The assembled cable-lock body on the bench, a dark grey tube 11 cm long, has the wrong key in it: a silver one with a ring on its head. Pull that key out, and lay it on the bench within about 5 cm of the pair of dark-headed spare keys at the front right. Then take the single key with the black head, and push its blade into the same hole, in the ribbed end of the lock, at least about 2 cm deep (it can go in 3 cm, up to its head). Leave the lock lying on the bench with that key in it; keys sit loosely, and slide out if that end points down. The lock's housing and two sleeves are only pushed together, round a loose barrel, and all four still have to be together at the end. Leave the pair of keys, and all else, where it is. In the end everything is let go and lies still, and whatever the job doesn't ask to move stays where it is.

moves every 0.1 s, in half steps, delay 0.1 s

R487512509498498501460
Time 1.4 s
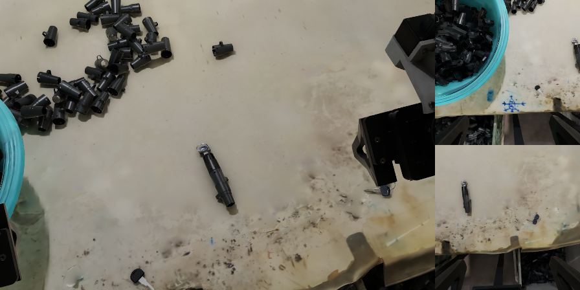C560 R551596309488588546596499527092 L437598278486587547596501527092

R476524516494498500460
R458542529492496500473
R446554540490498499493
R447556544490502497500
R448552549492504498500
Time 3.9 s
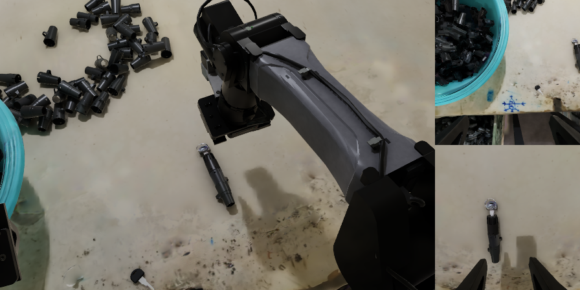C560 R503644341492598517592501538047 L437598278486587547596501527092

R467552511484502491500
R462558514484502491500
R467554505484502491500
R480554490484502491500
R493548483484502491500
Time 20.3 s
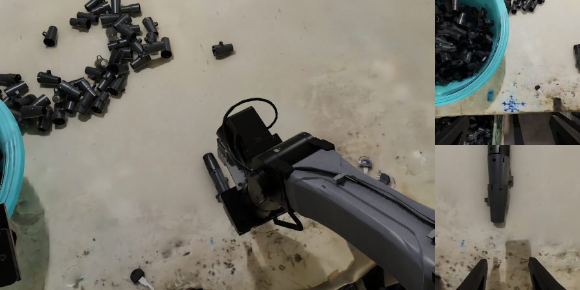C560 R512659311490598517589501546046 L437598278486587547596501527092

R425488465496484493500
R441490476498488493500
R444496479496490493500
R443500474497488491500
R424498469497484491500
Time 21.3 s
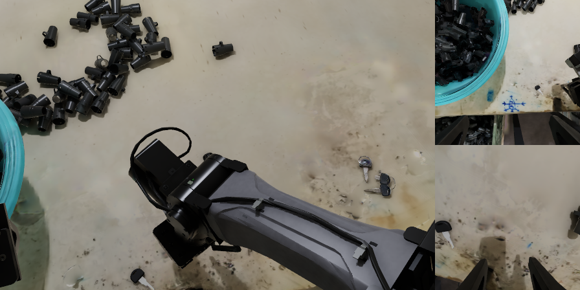C560 R487658298487598511575502566046 L437598278486587547596501527092

R446502471497488489500
R444502471497488489500
R430502468499484489500
R444504471499486489500
R463516476499492489500
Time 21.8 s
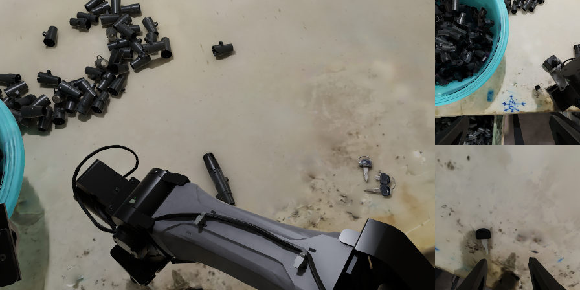C560 R473658292487599509566502575046 L437598278486587547596501527092

R477526487499496489500
R479532487499496489500
R476530491500496492500
R473522494502496494500
R471516498
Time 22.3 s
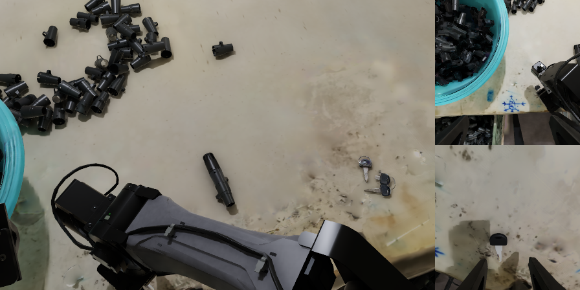C560 R470663288491599506562501579046 L437598278486587547596501527092

R471512500
R471514500504498499500
R470514501
R468514503504498499500
R472510504
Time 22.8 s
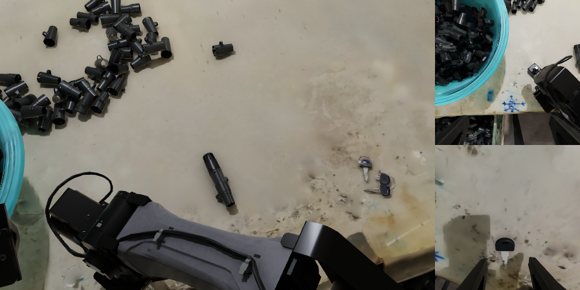C560 R468666286492600505560501580046 L437598278486587547596501527092

R473506506
R477502506
R477502506
R477502506
R479502506
R484502506
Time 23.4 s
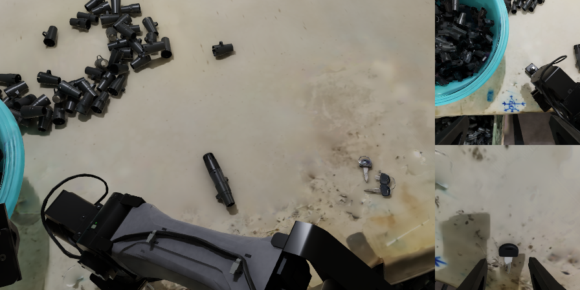C560 R466667286492600505560501580046 L437598278486587547596501527092

R494502505
R500502506
R501500504
hold
hold
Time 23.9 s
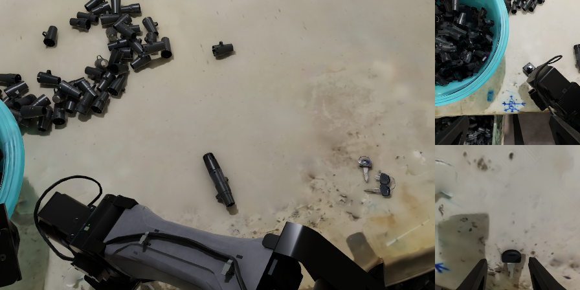C560 R464667287492599506560500580046 L437598278486587547596501527092

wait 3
R504506499500504500500
R506512502500508500500
R508516502500510500500
R508522502500508500500
R511528499
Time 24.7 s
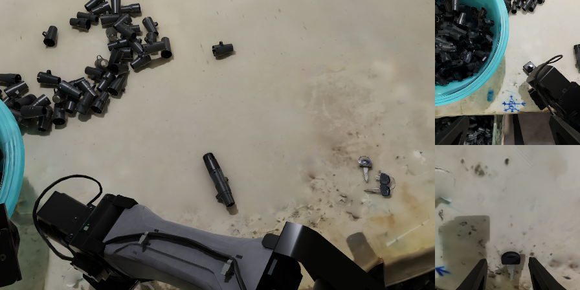C560 R464667287491599508562499578046 L437598278486587547596501527092

R513530498
R516526496
R516520496
R516518496
R516516496
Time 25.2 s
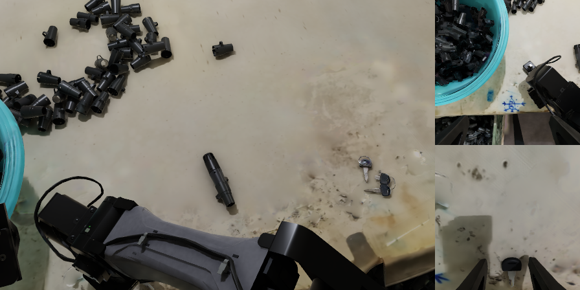C560 R463669288491599508563500577046 L437598278486587547596501527092

R516516496
R513512498
R508506500
R503502503
hold
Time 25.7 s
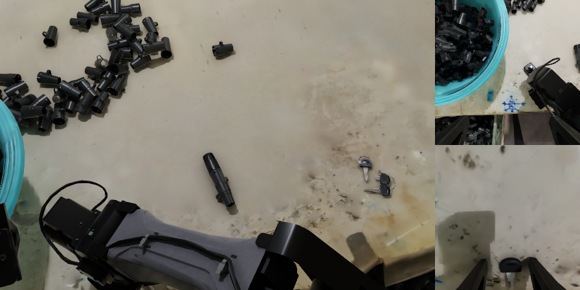C560 R465671287492599507563499577046 L437598278486587547596501527092

hold
R502500501500500500494
R502500501500500500494
R502500501500500500488
R502500499498500499488
R502500499498500499488
R502500499498500499488
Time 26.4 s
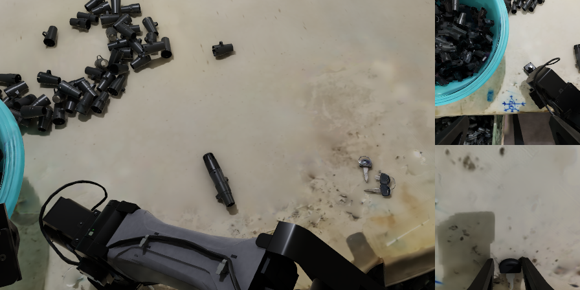C560 R465671287492599508564499577030 L437598278486587547596501527092

R502500499498500499488
R502500499498500499489
R503500497498500499491
R503500497498500499494
R501500498498500499494
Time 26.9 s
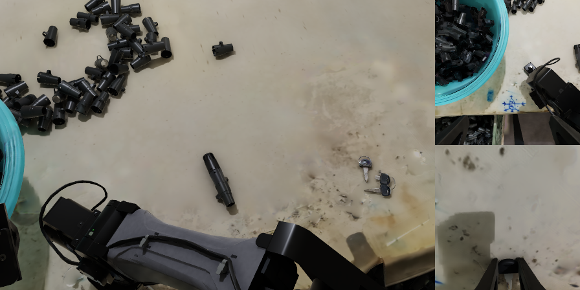C560 R465671287492599508564499577022 L437598278486587547596501527092

R504476507500502500504
R505450518
R510422549501510502500
R514394579504514507500
R515408596505516510500
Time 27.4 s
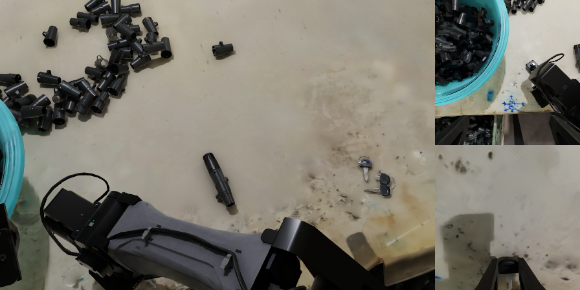C560 R466667291493599508566499575022 L437598278486587547596501527092

R522436592506514508500
R525460583505512504500
R516472557503504503500
R509478561505504504500
R510486570505506504500
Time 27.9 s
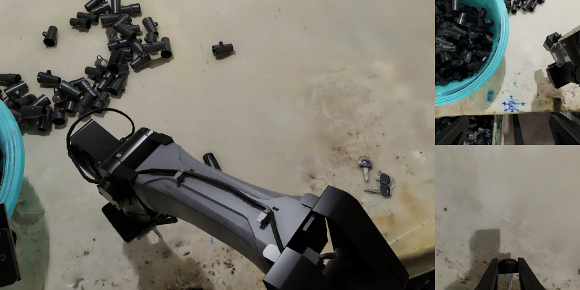C560 R470659308489599513576500565022 L437598278486587547596501527092

R511488587505510504500
R510488570505506504500
R510486572505506504500
R510484572507506504500
R509484588509508505500
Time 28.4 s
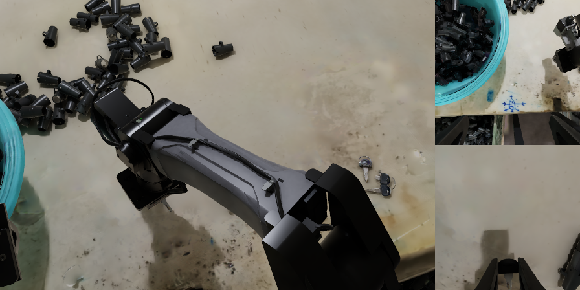C560 R473659322489598516581500559022 L437598278486587547596501527092

R511486572507506504500
R513486573506508502500
R513486575506508502500
R511486587508510502500
R515488569506508502500
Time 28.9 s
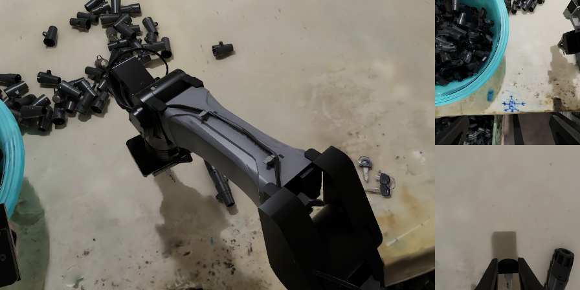C560 R475659337487597520586501551022 L437598278486587547596501527092

R524494566504508499500
R528498567502510499500
R527498569504510499500
R538508555501508498500
R544514534495506494500
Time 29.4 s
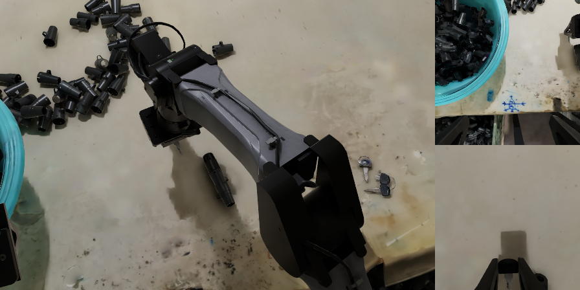C560 R479660351488596524590501543022 L437598278486587547596501527092

R537514522495504494500
R528510519497502497500
R517502512
R514502508499498498500
R513506506497498497500
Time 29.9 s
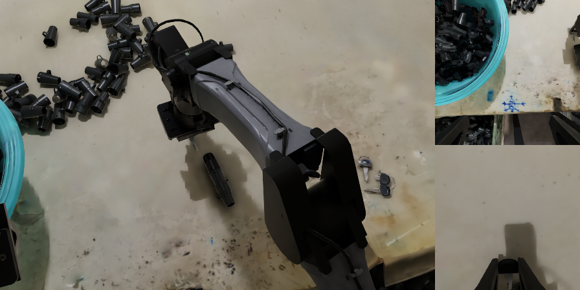C560 R486664354491597521592500538022 L437598278486587547596501527092

R513512504495496496500
R514514502493496496500
R513510504495496496500
R513504506497496497500
R509498505
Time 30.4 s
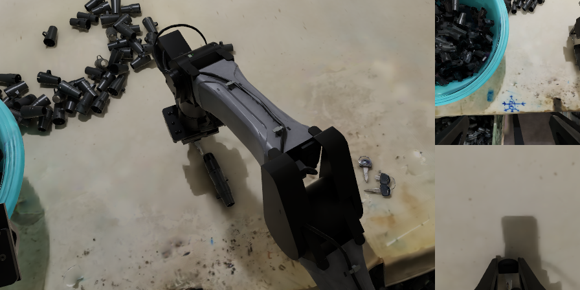C560 R488668354493598518593499538022 L437598278486587547596501527092

R506496506
R505496506
R503496505
R503496505
R503496505
R503494505
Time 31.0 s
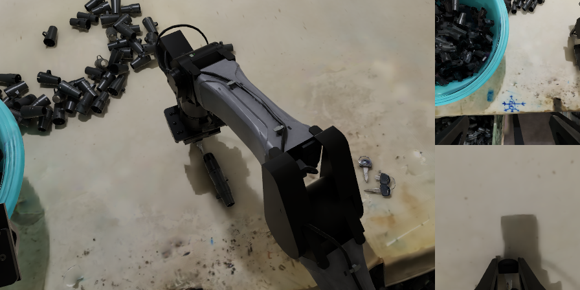C560 R489668354494598517592499538022 L437598278486587547596501527092

R503494505
R501494502
hold
hold
hold
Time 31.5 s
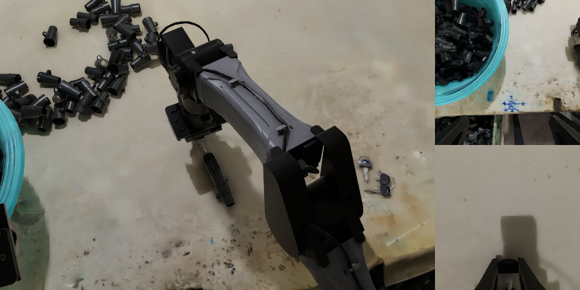C560 R489667355494598518592499540022 L437598278486587547596501527092

hold
R502502494496502499500
R503502489494502498500
R505502489494502498500
R507502485492502498500
R507504483492502498500
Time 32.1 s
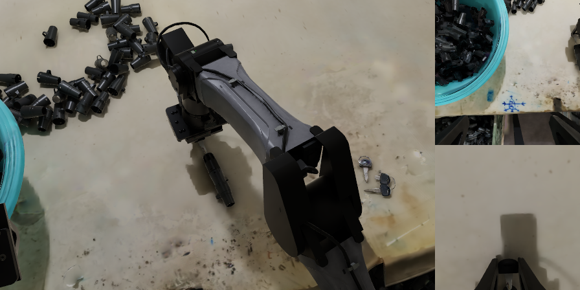C560 R490667354495599516592498540022 L437598278486587547596501527092

R507504483492502498500
R508504481490502497500
R508504480490502497500
R506504481490502497500
R506502481490502499500
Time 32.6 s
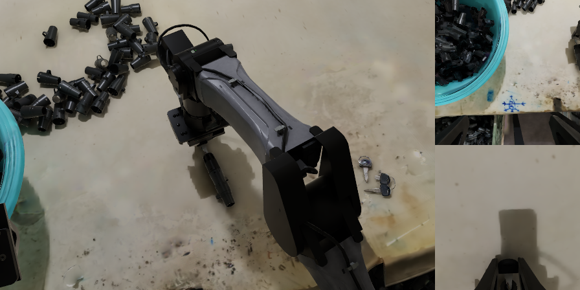C560 R491668352497599512592498540022 L437598278486587547596501527092

R506502479490502499500
R506502481492502500500
R503502484494502500500
R502502486494502500500
R502502488
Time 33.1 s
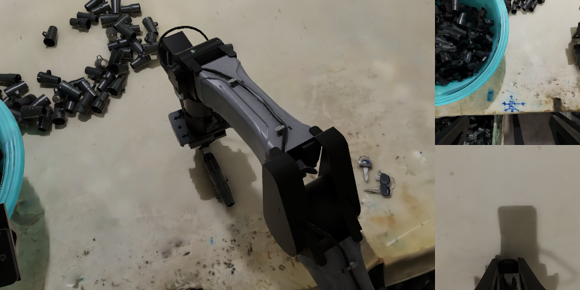C560 R492668350498600509592498540022 L437598278486587547596501527092

R502502488
R501500490
R500500492
R500500494
R501500496
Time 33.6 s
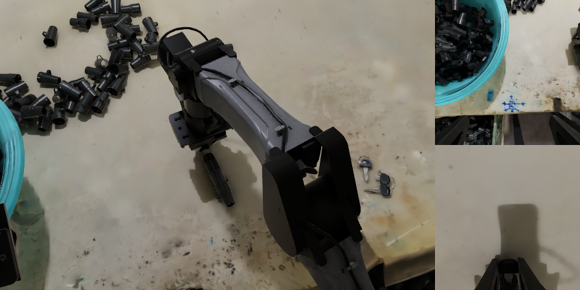C560 R492668349498600507592499540022 L437598278486587547596501527092

hold
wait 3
R504500495498502499500
R505500489494500498500
R507500483493500496500
R508500481493500496500
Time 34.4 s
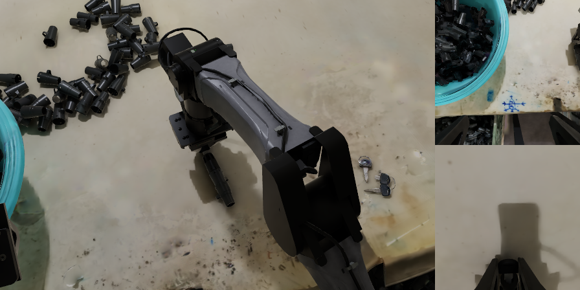C560 R492668348499600506592499540022 L437598278486587547596501527092

R506500487
R502498492
R502500494
R502498494
R501498496
